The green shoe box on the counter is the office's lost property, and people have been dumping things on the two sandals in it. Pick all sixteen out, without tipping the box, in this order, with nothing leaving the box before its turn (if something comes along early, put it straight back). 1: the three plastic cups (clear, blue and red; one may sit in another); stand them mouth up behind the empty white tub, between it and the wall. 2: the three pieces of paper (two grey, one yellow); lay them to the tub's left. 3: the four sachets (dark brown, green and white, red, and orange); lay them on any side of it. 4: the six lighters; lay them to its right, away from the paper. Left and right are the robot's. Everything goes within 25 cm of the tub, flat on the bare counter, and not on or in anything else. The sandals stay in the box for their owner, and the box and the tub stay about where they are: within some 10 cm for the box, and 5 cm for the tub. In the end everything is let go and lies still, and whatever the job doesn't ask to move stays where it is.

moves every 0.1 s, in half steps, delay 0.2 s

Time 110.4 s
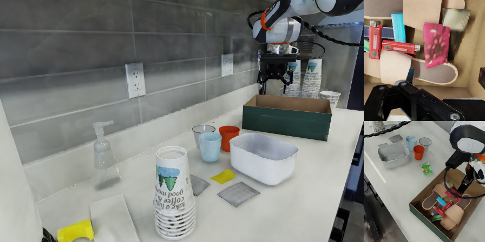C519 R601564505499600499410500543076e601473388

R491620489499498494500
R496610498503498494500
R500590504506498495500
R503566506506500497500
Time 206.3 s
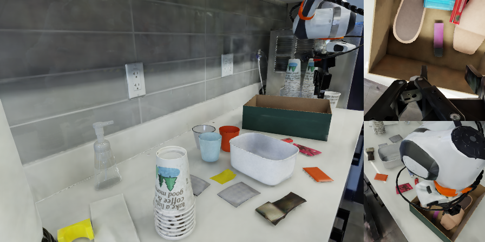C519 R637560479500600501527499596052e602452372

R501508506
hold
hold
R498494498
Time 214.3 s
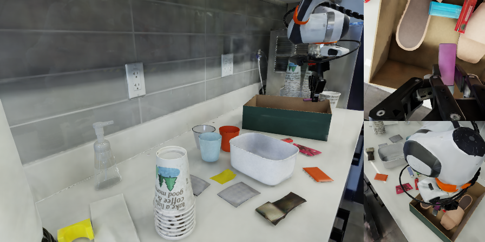C519 R631564473503600499515501599021e602448366

R439496311503440508490
R437506307503442510490
R435516309503444512490
R436532315503446512490
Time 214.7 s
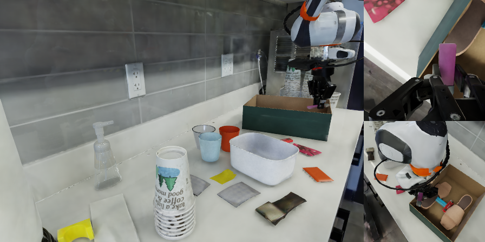C519 R625565452505600498490502599021e607439352

R440542323503450512490
R443556331503450512490
R446564341503450512490
R456578382503460510490
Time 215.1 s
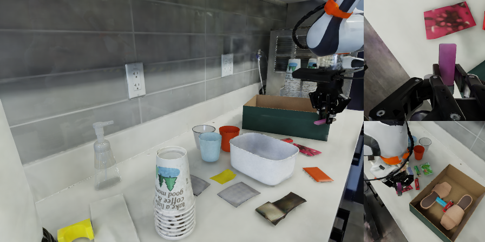C519 R615574422504600498460503592021e619432336

R470592421503468508490
R491590465502480504490
R512588495502490498490
R530574515501496492490
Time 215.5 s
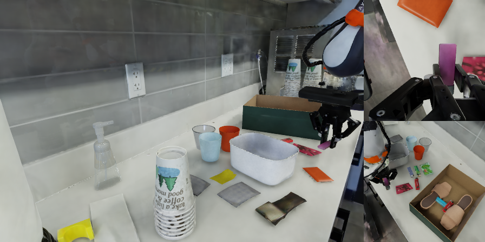C519 R607584407496600499446499584021e620431334

R534562523501496488490
R531542525501498490490
R527524528501500492490
R525512528
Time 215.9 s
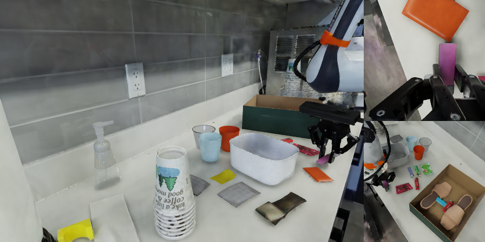C519 R608594405498600499444500583021e609434342

R523504526
R520502524
R520502522
R518504518
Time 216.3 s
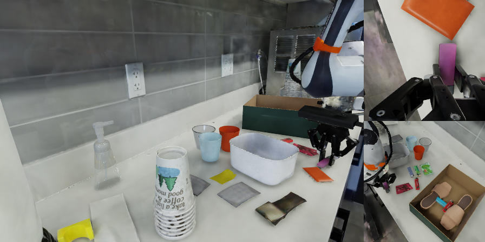C519 R609594406499600499444500583021e606435344

R511504513
R505504506
hold
hold
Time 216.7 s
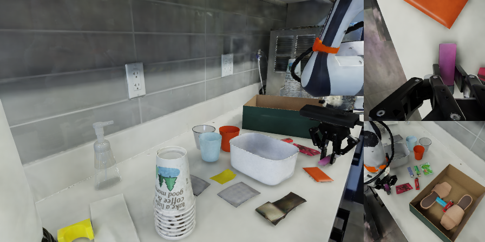C519 R611595409500600500444500583021e605435346

hold
hold
hold
hold
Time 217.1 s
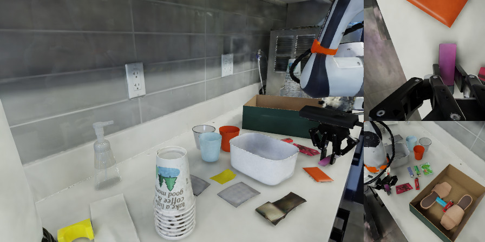C519 R611595409501600500444501583021e605436346

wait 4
R498498498500500502514
R498498498500500502507
R498498498500500502507
hold
hold
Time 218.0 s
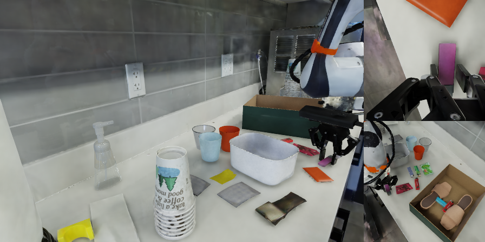C519 R611595409501600500445500583028e605436346

hold
hold
hold
hold
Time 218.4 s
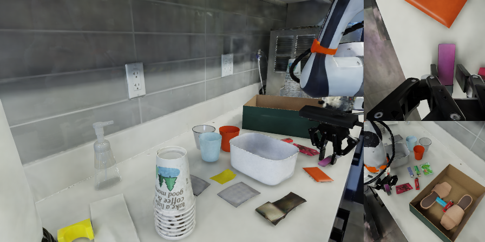C519 R611595409500600500444500583028e605435346

hold
R502468498
R502436498
R498384498
R490344497498504504500e713474332
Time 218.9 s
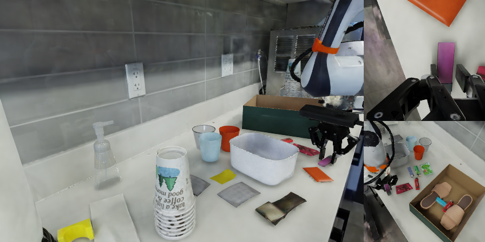C519 R612593410502600500443501582028e610434342

R491326533503498512500e696486344
R505318576510490517500e658500372
R520352625514482521500
R529400652514472519500
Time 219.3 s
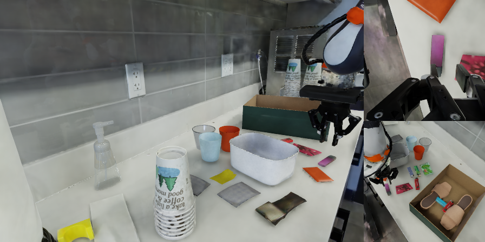C519 R610569417496600502439496579028e629431329

R530452666509470513500
R523486630504476502500
R530502624503480492500
R525502612505482485500
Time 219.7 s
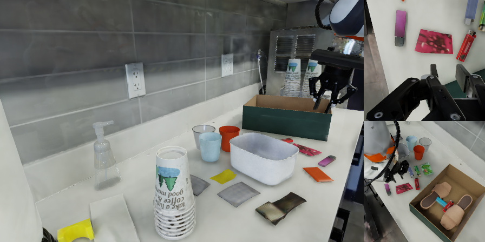C519 R612558435478597508432479570028e631432330

R533502635509476489512
R534504619509478487513
R536512643509470491510
R533526653508466495510
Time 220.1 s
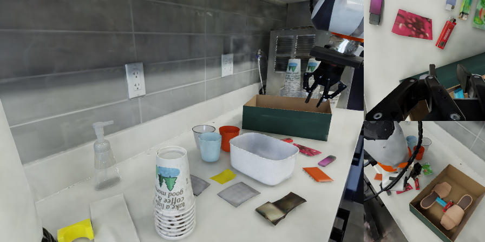C519 R613557449473596512428472563040e616434341

R533532672508462501509
R531538652506468499511
R523544628502472500500
R510542585498482496500
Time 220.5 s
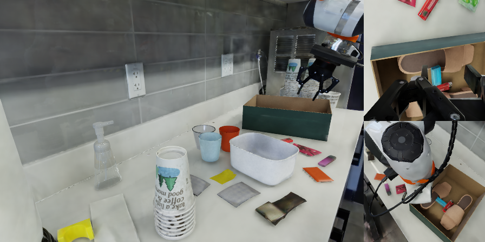C519 R618556471466593515420463547053e603442359

R501534554495488494500
R495526531495494494500
R492520517495496494500
R493518511495496494500
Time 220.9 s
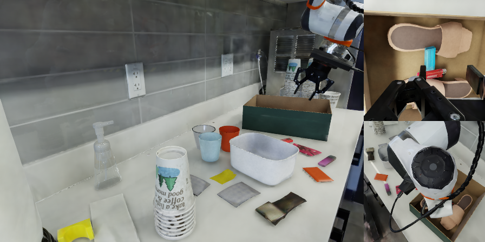C519 R619559478466593514418463543055e601449368

R495518509495498494500
R499518506495498494500
R500514504
R500510502
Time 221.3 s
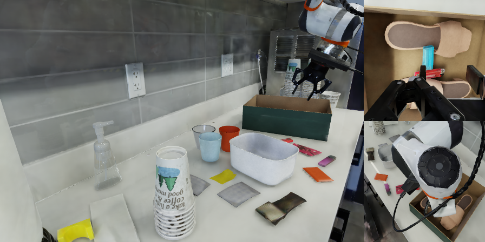C519 R618561479466593513416464542055e600450369

hold
hold
R500494498
R500494498
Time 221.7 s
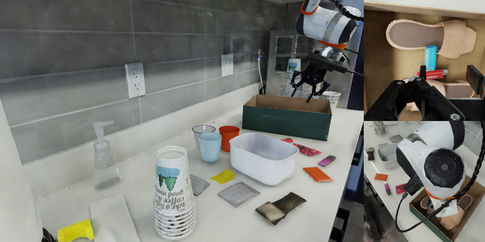C519 R619562480468594512416466541055e599452371

R502494496
R502496496
R502496496
R501496494
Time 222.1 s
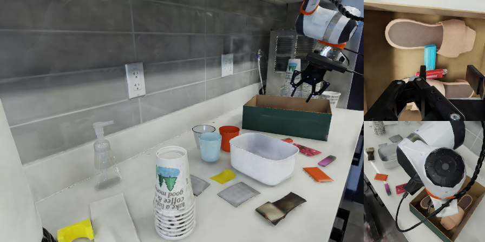C519 R618562480468594512416466542055e599452371

R502496496
R500496496
R498496496
R498496496
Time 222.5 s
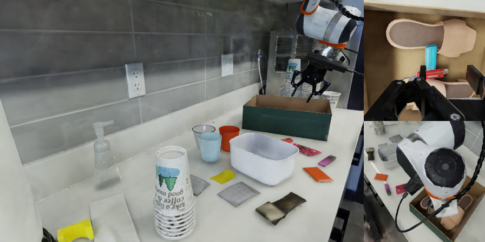C519 R619562480468594512416466542055e599452371

R498496496
R498498496
hold
R498502496
R500502496
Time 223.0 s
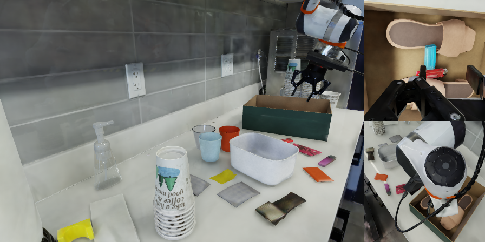C519 R619561480468594512416466542055e599451370

hold
hold
hold
hold
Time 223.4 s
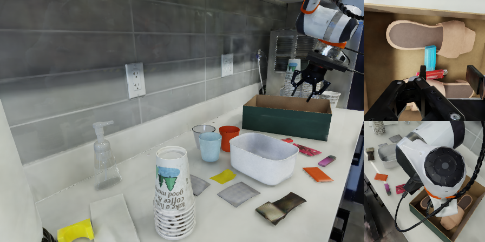C519 R619561480467594511416466542055e599451370

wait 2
R502538518503500492494
R501576534504498481494
R501618548505498473492
R498650559505498469500
R497644555504498476500
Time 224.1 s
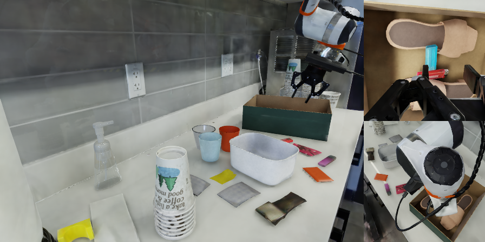C519 R618566481472595513415469542048e597454372

R499624548504500483500
R504580542503502492500
R508546535
R507522533
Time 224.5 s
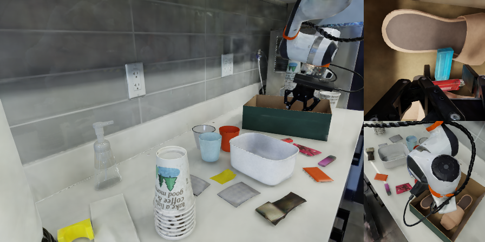C519 R617584484482598512411479541045e592462378

R507512529506502501500
R505512528504502504500
R504514524
R504516520
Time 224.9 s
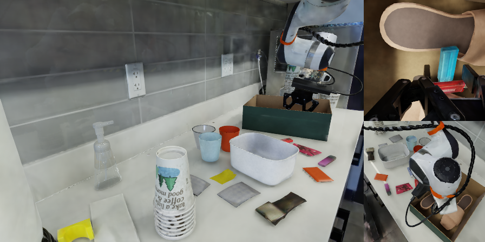C519 R617584485482598513411479541045e592464379

R503516514
R501512508
R498506504
hold
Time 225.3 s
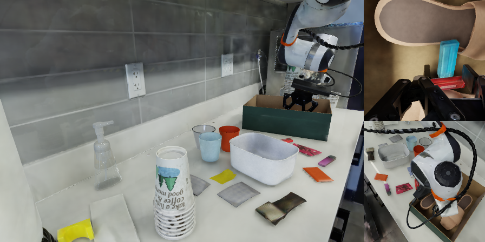C519 R618586488481597514412477542045e593466381

R498496498
R500494498
R500496496
R500496496
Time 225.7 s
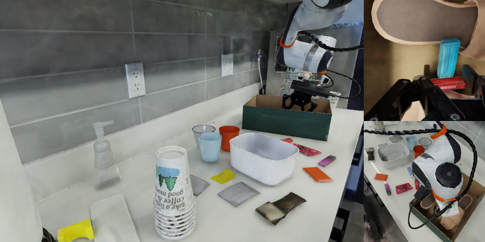C519 R617587488482597514412477541045e592467382

R500496496
R500496496
R500496496
R500496496
R498506498
R496518498
R494528501
R494538503
R496542504
R498544504
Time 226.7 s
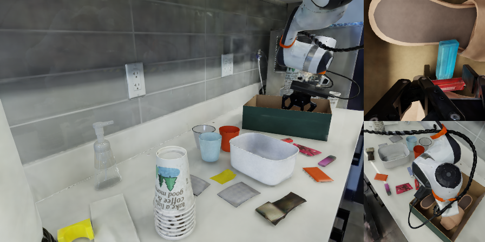C519 R616588488481597514412476541045e592467382

R501534506
R501524508
R503516510
R501512510
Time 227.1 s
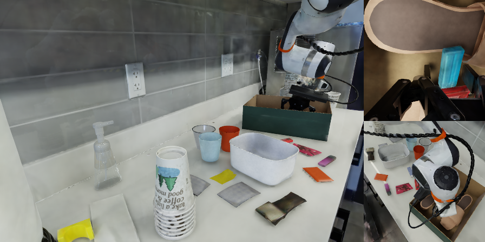C519 R616592488481597514412477541045e592469383

R503510510
R503510506
R500506504
hold
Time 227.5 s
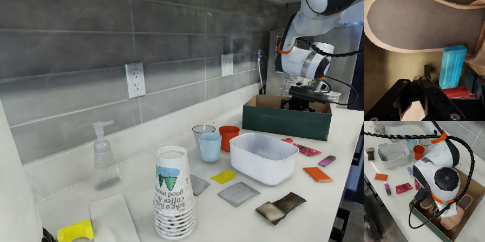C519 R616593489481597514412477541045e592470384

hold
hold
hold
R500502498500500500460
R500502498500500500460
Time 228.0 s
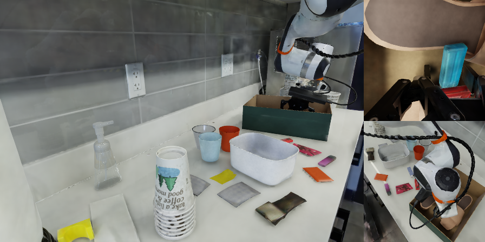C519 R616593489481597514412477541043e592470384

R500502498500500500460
R498502496500500500468
R500502496500500500475
R500502496500500500475
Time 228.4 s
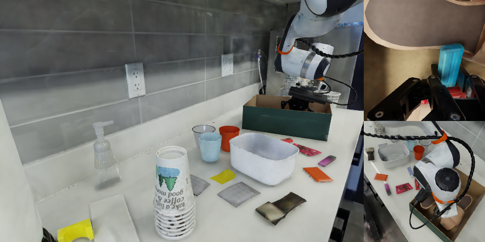C519 R616593489481597515412477541026e592470384

R500502496500500500475
R500502496
R500502496
R500502496
R500502496
R504498480
R511494465
R513484452
R516474440
R513428446
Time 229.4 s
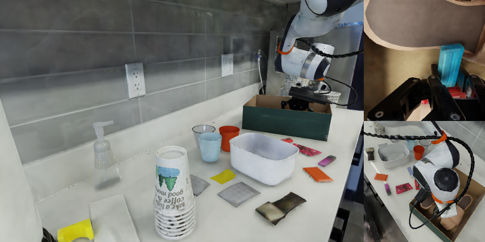C519 R617593489482597516412477541026e592469383

R510382457
R505340467
R495314472
R491332471494502505490
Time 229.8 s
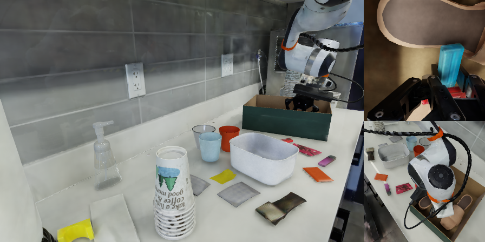C519 R620585486484597516411479539026e593463379

R491360467494502505490
R495412466492504505490
R499452466492504503490
R501476470492504503490
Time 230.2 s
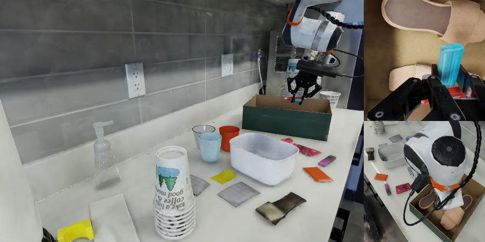C519 R618564486482597518411477538026e595454372

R503484474492504501490
R502482478492504501490
R502478480494504501490
R500478484
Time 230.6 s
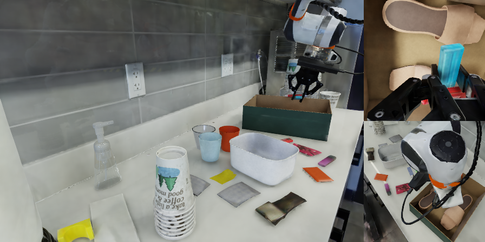C519 R619563484482597516411477540026e596452370

R499480488
R499488490
R499496494
hold
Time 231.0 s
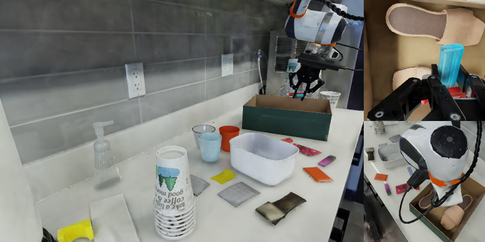C519 R618561482482597515412477541026e596451368

R500504500
R500504502
R500502504
R503502506
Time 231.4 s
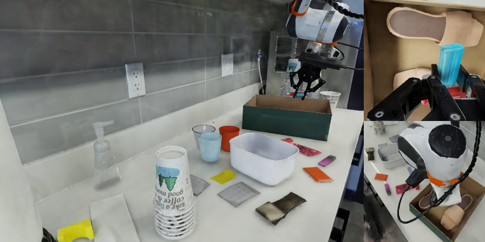C519 R618561481481597514412477541026e596450368

R503502506
R503502506
R503502506
R503502506
R506520499498500496490
R511540493495500494490
R515558486493500493490
R517570484491500493490
R517574484493500491490
R519574488493500491490
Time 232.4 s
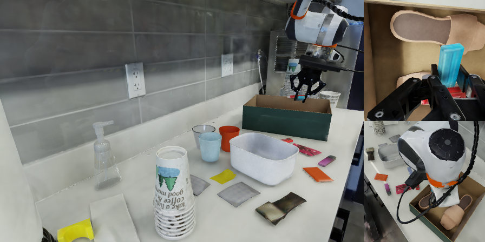C519 R619567479484598510411481542026e595452370

R519572488493500491490
R519570488493500493490
R519570488495502492490
R519570488495502492490
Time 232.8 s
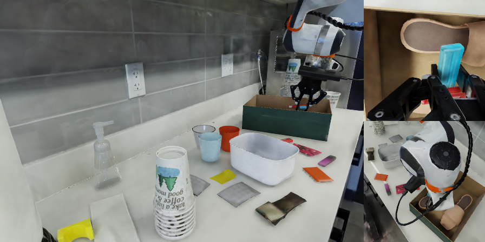C519 R621575476487599506411486543026e593455372

R515560492482502500490
R512550497469500509490
R511536507452500519490
R512528517442500524490
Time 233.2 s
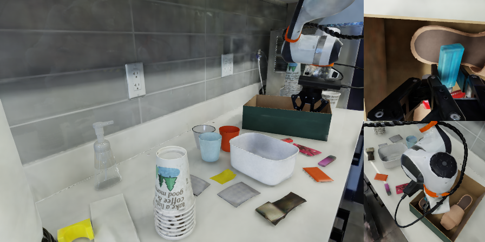C519 R622584472488599498411490544026e594461377

R515526527436502526490
R515528529434500527490
R511532527454500519490
R507532527471498509490
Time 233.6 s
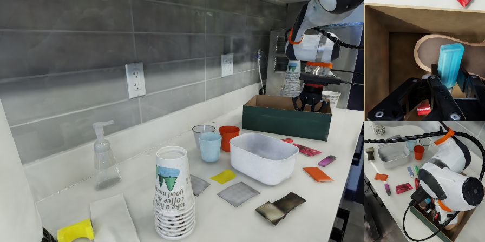C519 R623584471474592470413491548026e603473388

R494520517486496503490
R482502504492496501490
R477488494
R481482486
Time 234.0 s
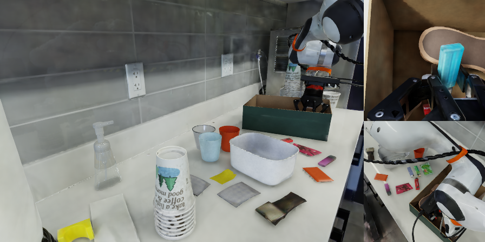C519 R625587473470587460413493548026e611485395

R482478480
R483476474
R485478473
R488484477
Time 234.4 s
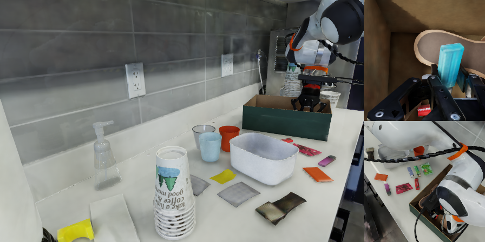C519 R624585473472587459412494547026e610484394

R490490481
R492494483
R492496485
R492496485
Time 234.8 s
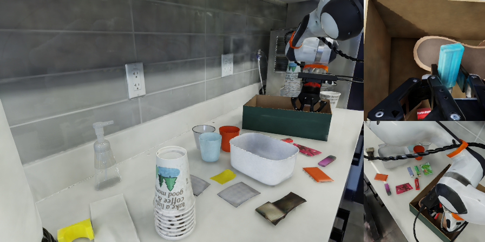C519 R623584472472587459412494547026e609482394

R493494489
R495494492
R498496496
hold
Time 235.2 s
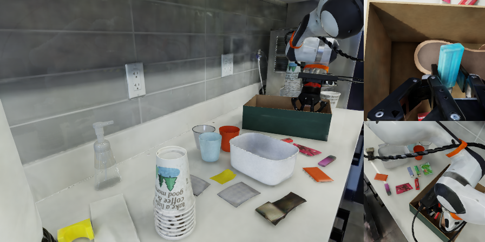C519 R622583470471586458413494548026e609481393

hold
hold
hold
hold
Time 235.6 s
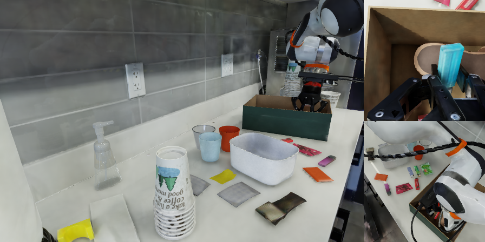C519 R622583470470586458413493548026e608479392

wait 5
R501466506510498495490
R499428508519500492490
R497380510531500487490
R490342503539500484490
R462362462540510478490
R432398420540520474490
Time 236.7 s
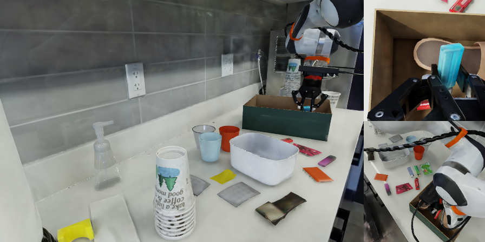C519 R623568475479593471412494546026e603467383

R401456375537532470490
R380502341533540469490
R375548311528544473490
R383584290522544476490
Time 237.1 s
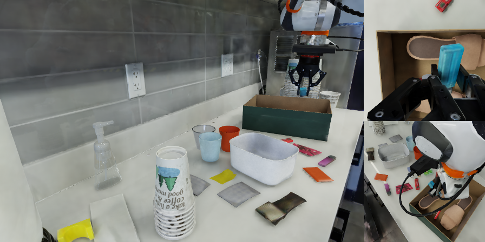C519 R613553471494600494416498554026e597449365

R395608293520540480490
R398602321525536484490
R393592356531536485490
R396586378533536485490
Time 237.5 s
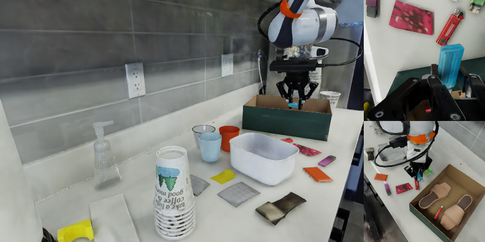C519 R598567443514599505428506569026e597437344

R421590415529532487490e432516485
R447596449525528488490e388540501
R483590490519520490490
R504584518515514490490
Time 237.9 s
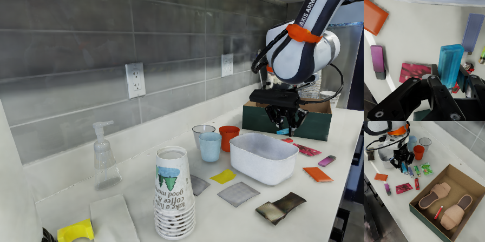C519 R582581424521597514439502579026e593436338

R511568529509510493490
R511554533508508495490
R503530534506506497490
R497514532506506501490
